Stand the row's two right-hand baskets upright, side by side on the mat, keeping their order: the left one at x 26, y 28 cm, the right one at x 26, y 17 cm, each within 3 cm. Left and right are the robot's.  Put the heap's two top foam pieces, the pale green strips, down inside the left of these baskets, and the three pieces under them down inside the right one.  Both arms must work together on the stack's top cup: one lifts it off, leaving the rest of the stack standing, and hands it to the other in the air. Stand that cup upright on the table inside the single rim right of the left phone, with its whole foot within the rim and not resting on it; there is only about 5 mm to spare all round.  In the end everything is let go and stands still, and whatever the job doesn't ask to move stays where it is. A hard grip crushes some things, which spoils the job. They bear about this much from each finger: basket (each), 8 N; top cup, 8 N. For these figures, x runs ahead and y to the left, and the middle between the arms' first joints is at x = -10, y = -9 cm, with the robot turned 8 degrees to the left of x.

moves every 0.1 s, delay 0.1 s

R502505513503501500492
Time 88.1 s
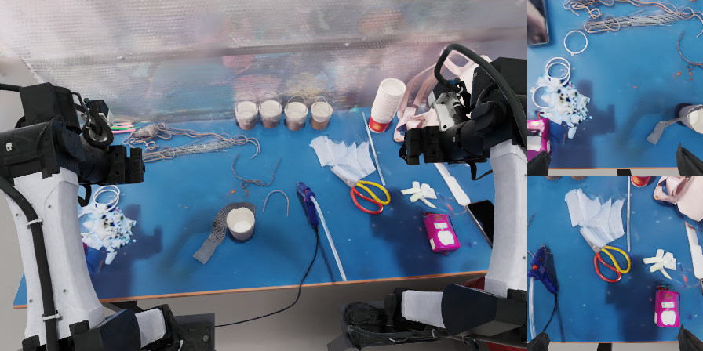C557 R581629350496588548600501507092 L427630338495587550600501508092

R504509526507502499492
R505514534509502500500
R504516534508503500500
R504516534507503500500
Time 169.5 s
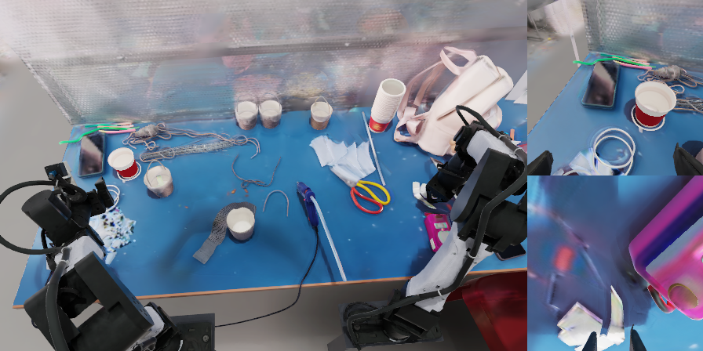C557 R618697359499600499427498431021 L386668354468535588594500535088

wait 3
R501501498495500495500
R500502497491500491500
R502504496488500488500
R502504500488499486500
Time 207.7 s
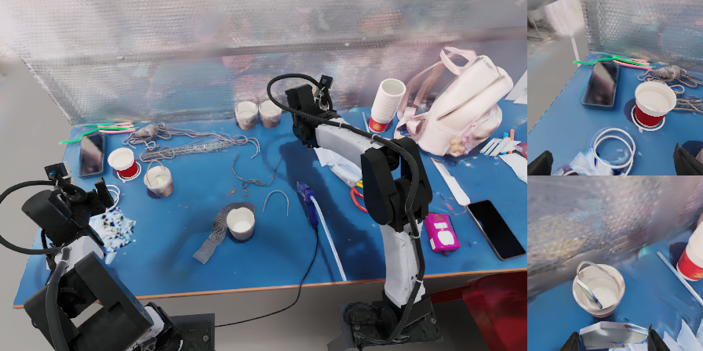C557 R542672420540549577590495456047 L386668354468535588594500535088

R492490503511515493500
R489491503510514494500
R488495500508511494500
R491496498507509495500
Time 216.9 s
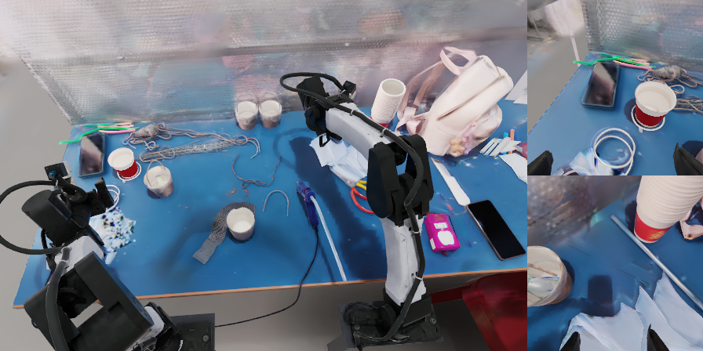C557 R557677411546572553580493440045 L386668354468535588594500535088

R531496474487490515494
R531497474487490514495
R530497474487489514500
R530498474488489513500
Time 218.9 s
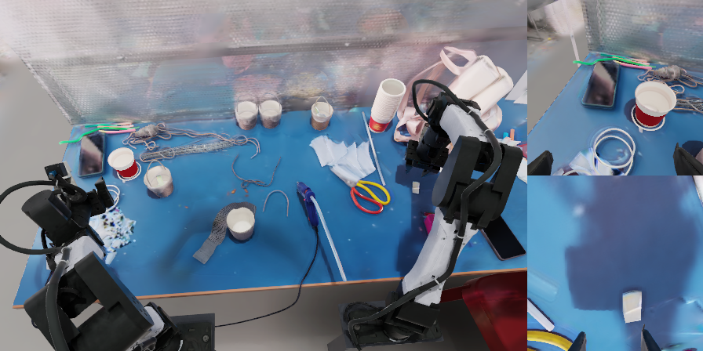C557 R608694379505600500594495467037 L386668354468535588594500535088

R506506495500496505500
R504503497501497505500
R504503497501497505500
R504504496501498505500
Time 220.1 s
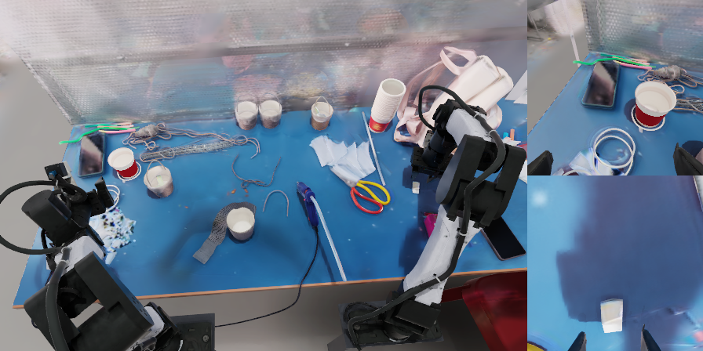C557 R612698376503600496596496472037 L386668354468535588594500535088

R500502499511499501500
R497500495512498499500
R496490497515498498500
R497485499516498497500
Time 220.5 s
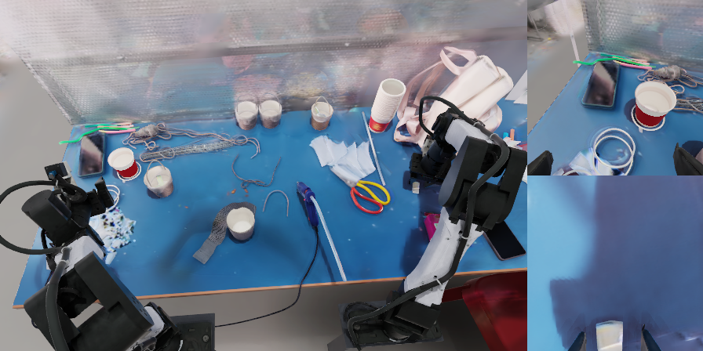C557 R613703376503600505596498472037 L386668354468535588594500535088

R498487498515498497500
R498489497510499498500
R497490496506499500500
R498489498504499500500
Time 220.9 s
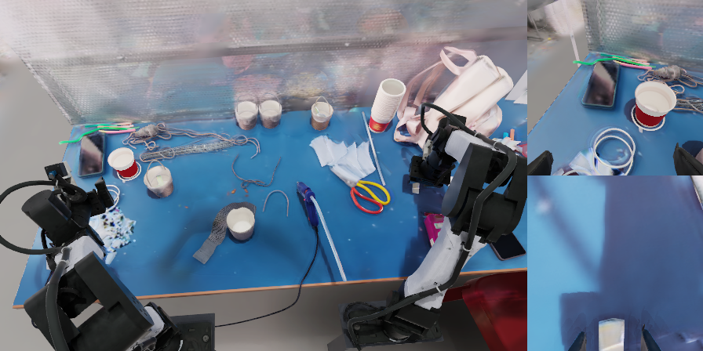C557 R613702376506598517596499473037 L386668354468535588594500535088

R499488499504499500500
R500487500504500500500
R499487500504500500500
R500489500504500500500
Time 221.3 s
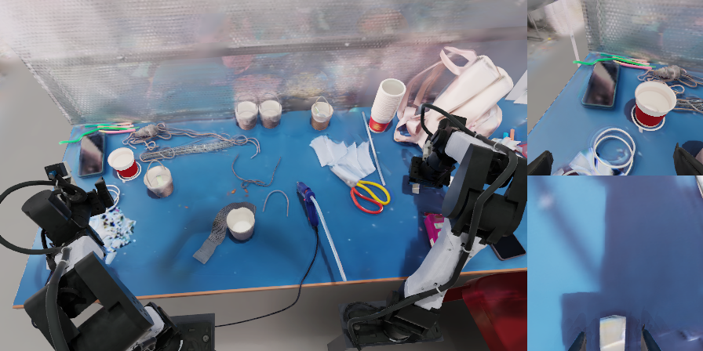C557 R612701376506598518596499473037 L386668354468535588594500535088

R500495500
hold
hold
hold
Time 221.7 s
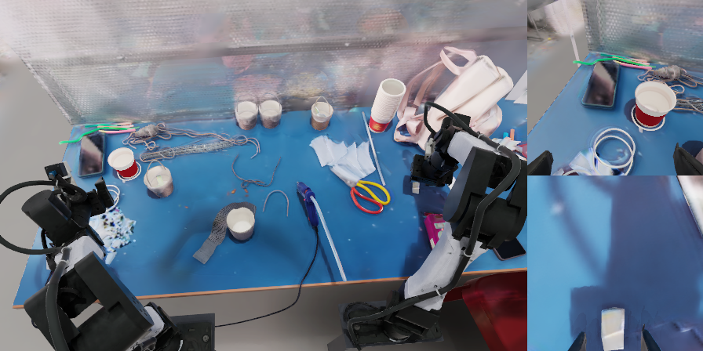C557 R612699376506598521596500473037 L386668354468535588594500535088

hold
R500506499
R500511499
R499513498
R499514498
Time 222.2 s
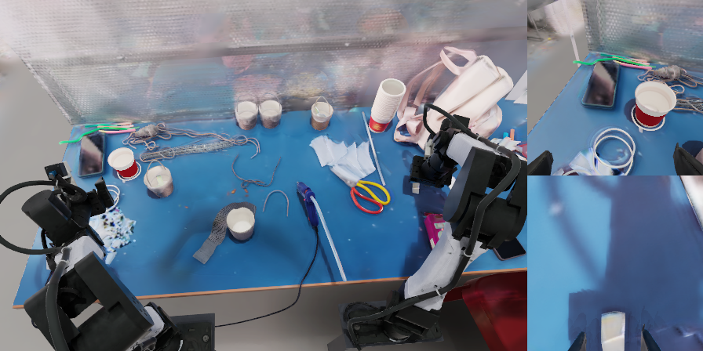C557 R612700376506597522596500473037 L386668354468535588594500535088

R499511498
R499509498
R499508498
R499508498
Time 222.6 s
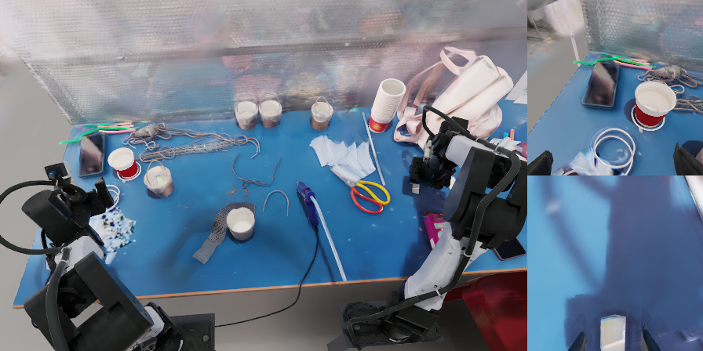C557 R612701376507597523596500473037 L386668354468535588594500535088

R499508498
R500508498
R499508498498500501495
R499508498498500501495
R499507498498500500494
R500504499498500500494
R500502500499500500494
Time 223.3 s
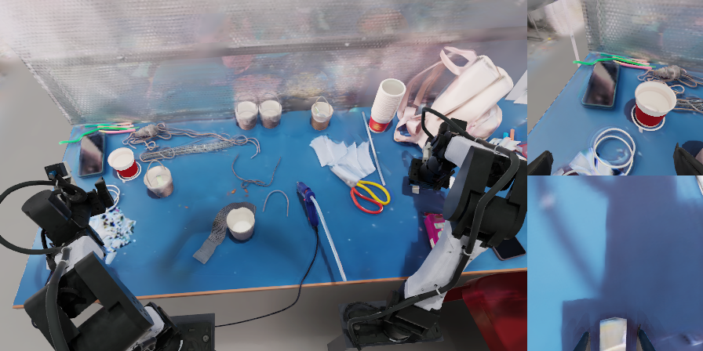C557 R612703376506597521596500473030 L386668354468535588594500535088

R500500501500500500494
R500500500500500500494
R501500500499500500494
R501500500499500499494
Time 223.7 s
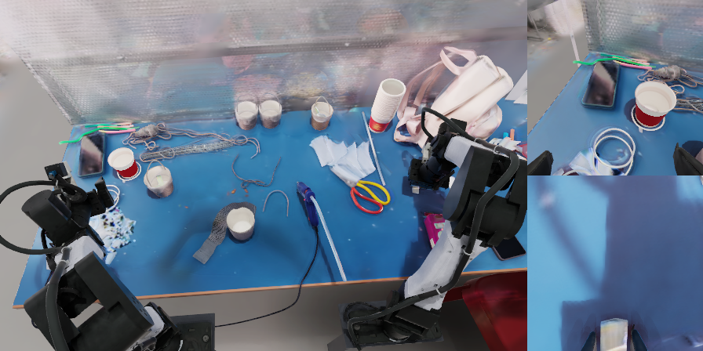C557 R612703376506598521596500473021 L386668354468535588594500535088

R501500500500500499494
R501500500500500500495
R500500500500500500495
R500500500500500500495
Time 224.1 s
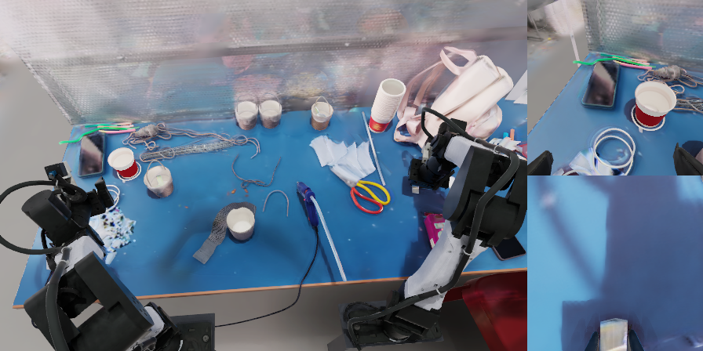C557 R612703376505598521596501473018 L386668354468535588594500535088

R500500500500500500507
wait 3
R501496501
R501492502
R501484503
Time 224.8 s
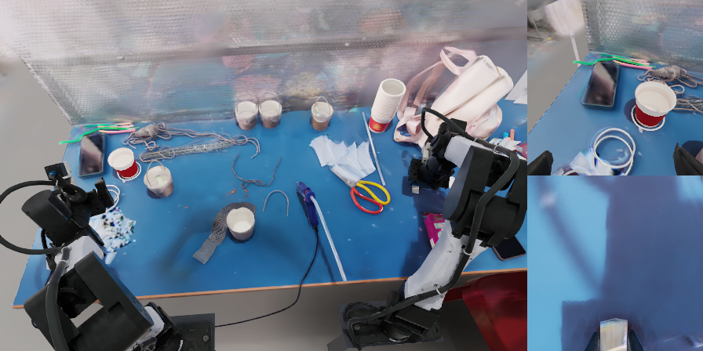C557 R612703375505598521596501473018 L386668354468535588594500535088

R502476504
R503473506503500498500
R503473507504500498500
R503476506504500498500
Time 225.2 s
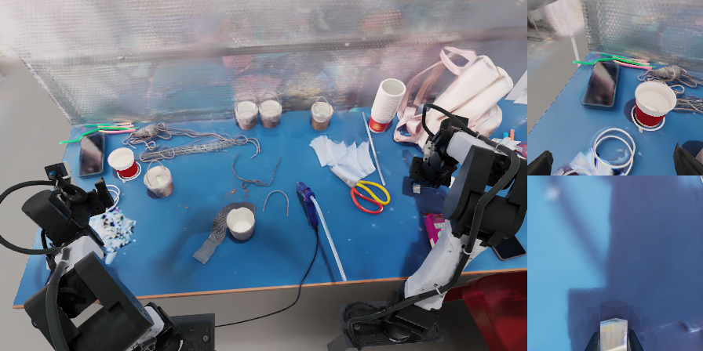C557 R611701375504598517596501473018 L386668354468535588594500535088

R503478507505500498500
R503480507505500497500
R503481506505500497500
R503482506505500498500
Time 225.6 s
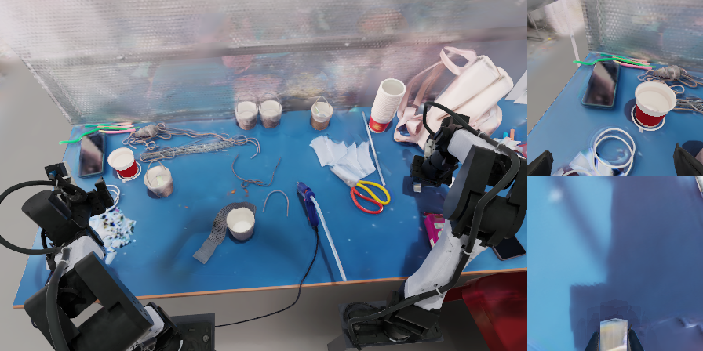C557 R611700375503598517596501473018 L386668354468535588594500535088

R503481506505500498500
R503482505504500498500
R502486504504500498500
R501492503
hold
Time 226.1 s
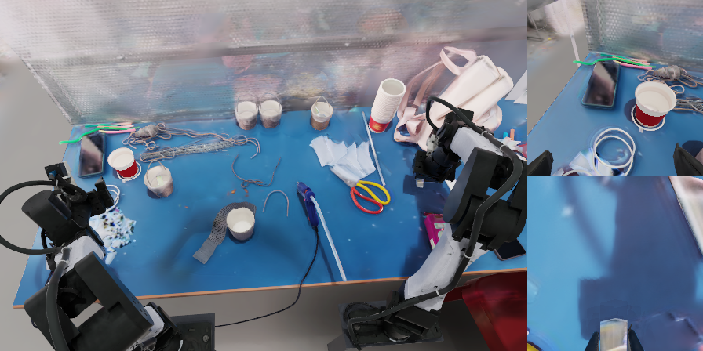C557 R612695376505598521596501474018 L386668354468535588594500535088

hold
R500502500
R500502500
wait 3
R500502499
R500502499
R500502499
R490492505501502499500
R480483511502504499500
R472475517505506498500
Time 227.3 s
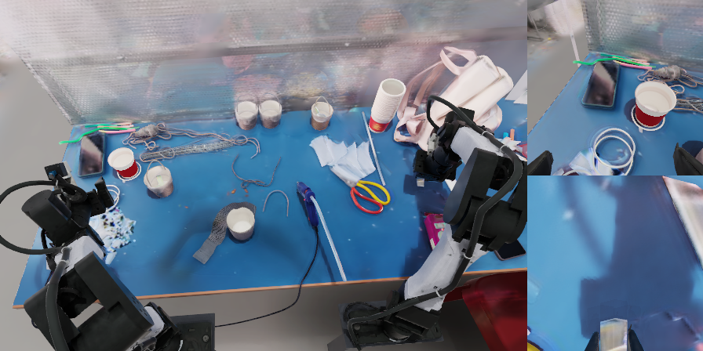C557 R612695377506598521596500473018 L386668354468535588594500535088

R466469523508506498500
R466469524509508497500
R467472523509509497500
R466476523509510497500
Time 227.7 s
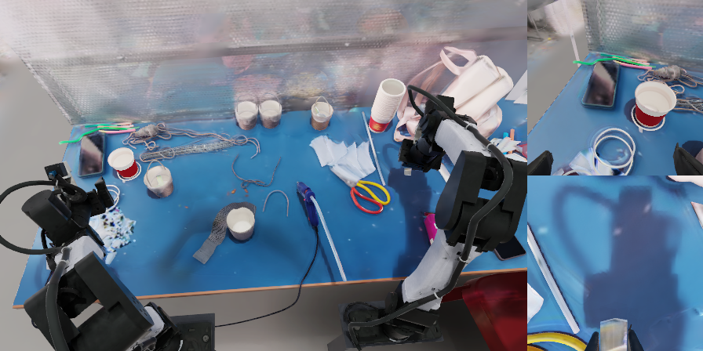C557 R601688383509596527596499471018 L386668354468535588594500535088

R467477524511511497500
R467477525512511496500
R467477525512511496500
R467477525512511495500
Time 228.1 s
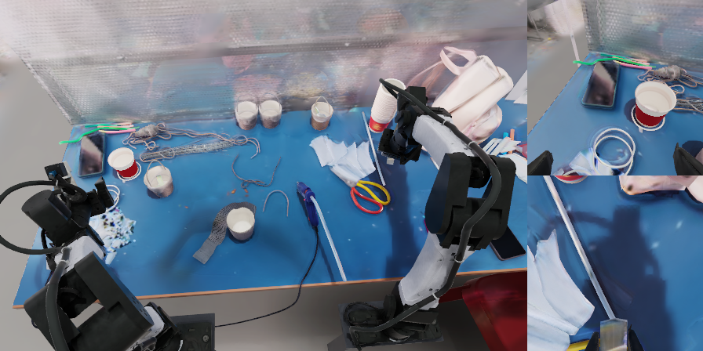C557 R589683390515593534594498465018 L386668354468535588594500535088

R468478525513511495500
R468482525512512495500
R468486524511512495500
R468491525511512494500
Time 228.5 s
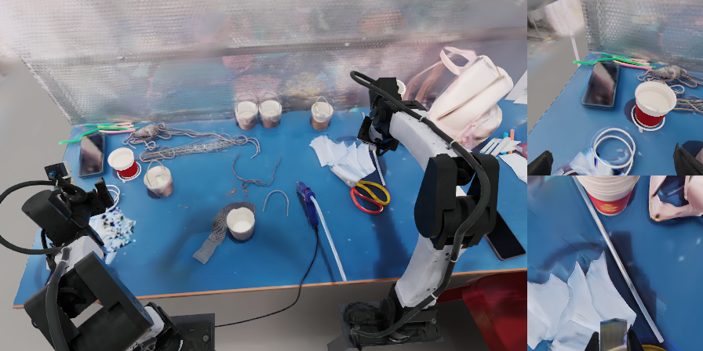C557 R577676397522586545591498459018 L386668354468535588594500535088

R468499525510511493500
R468503524509511493500
R469501524510511492500
R469500525511512492500
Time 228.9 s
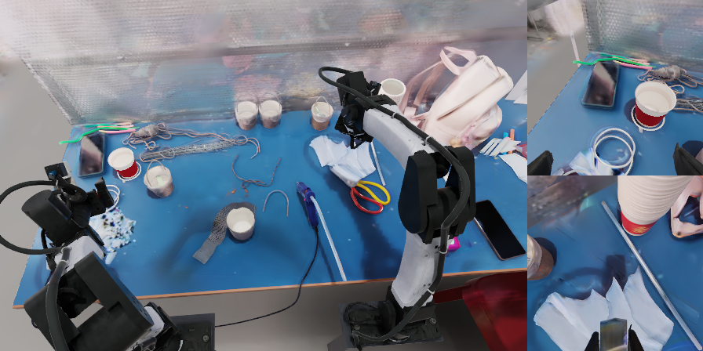C557 R565673405530579553588498453018 L386668354468535588594500535088

R468500524511512491500
R468501524511511491500
R468503522511511490500
R470505521510511490500
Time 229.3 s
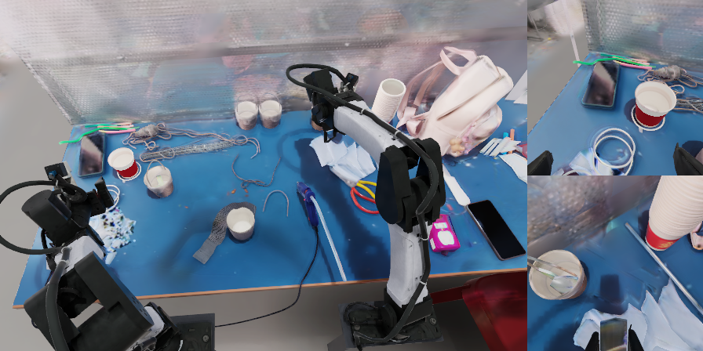C557 R553670413540569561584499446018 L386668354468535588594500535088

R473506519509510490500
R480507514507509492500
R484506511507508492500
R486506509506507493500
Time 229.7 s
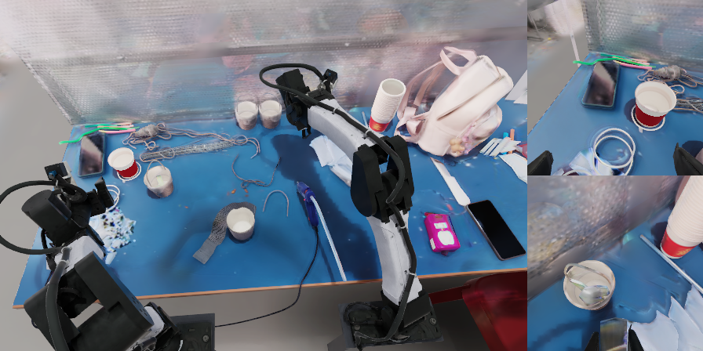C557 R543670420549560564581497441018 L386668354468535588594500535088

R486507508505506494500
R486510506504505494500
R488511505503504495500
R492511502502503496500
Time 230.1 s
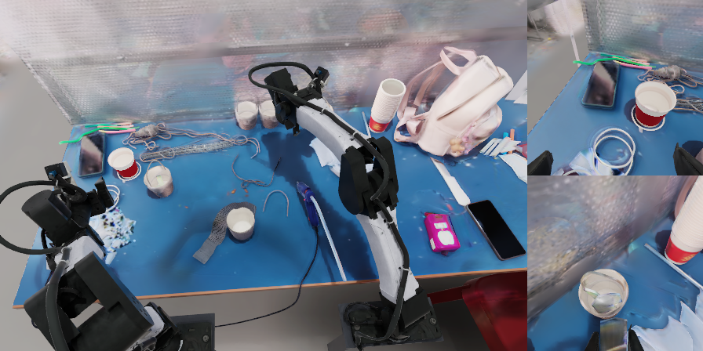C557 R540669423554554565578498437018 L386668354468535588594500535088

R492511502501503496500
R491511503501503496500
R489513504502503496500
R488515503501503496500
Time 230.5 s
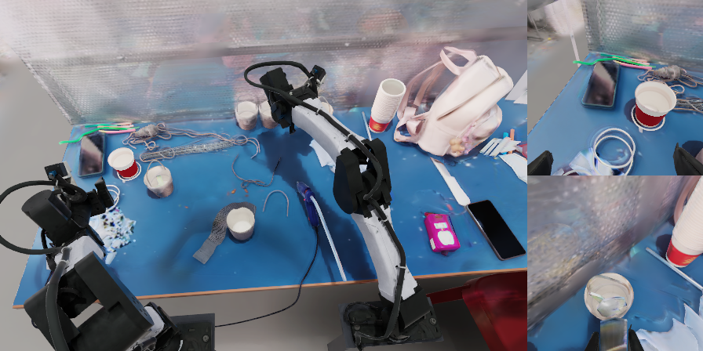C557 R538668424556551565577498436018 L386668354468535588594500535088

R490514501500502496500
R493512500501502497500
R495512498500501497500
R496511498
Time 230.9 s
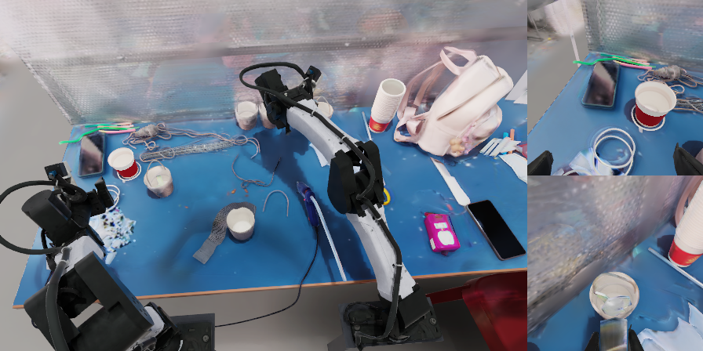C557 R536669425558549565576498435018 L386668354468535588594500535088

R495512498
R495513498
R496513498
R497511499
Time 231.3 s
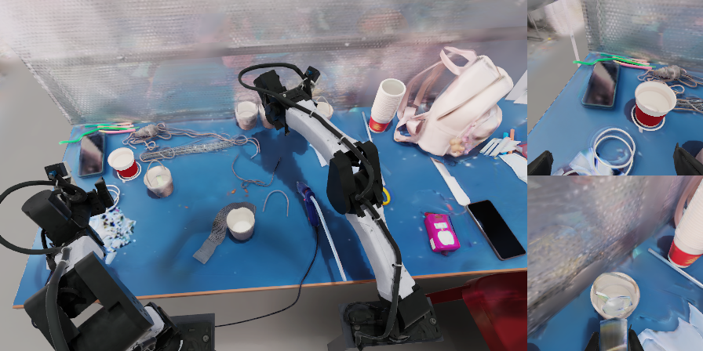C557 R536669425558548565576497435018 L386668354468535588594500535088

R500506499
R501503500
hold
hold
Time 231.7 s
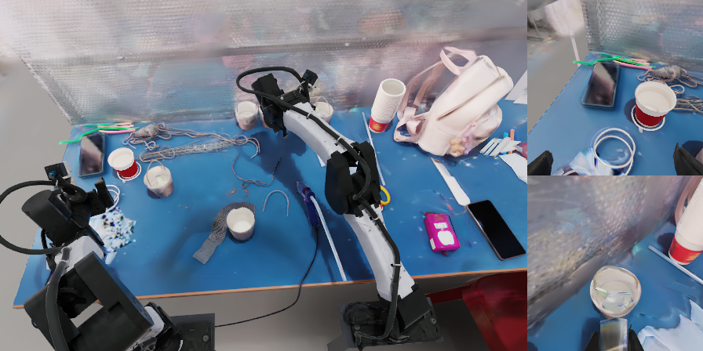C557 R535671425559548565575496434018 L386668354468535588594500535088

R507503505503501496500
R513504510507502493500
R518505510508503488500
R522498509507503486500
R524492508507503484500
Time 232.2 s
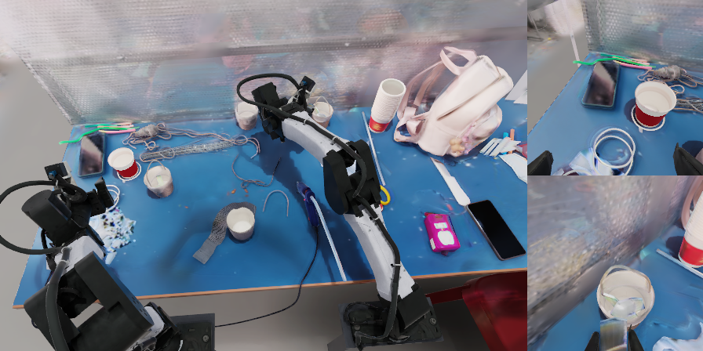C557 R535676428561538569575501433018 L386668354468535588594500535088

R527488509507503483500
R528487508505504483500
R528486507502504483500
R522489503497503487500
